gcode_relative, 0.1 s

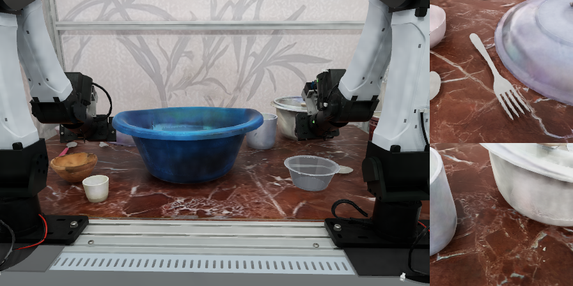R 390 -259 72, 89 11 -45, 14 -99 4, 46. L 380 331 62, 87 16 -47, 17 -99 -2, 93. Camera -438 -30 303, 95 3 -31, 3 -100 0

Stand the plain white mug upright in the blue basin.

T1 G91 G1 X2.4 Y2.8 Z5.3 A0.4 B2.4 C-1.4 S37.4
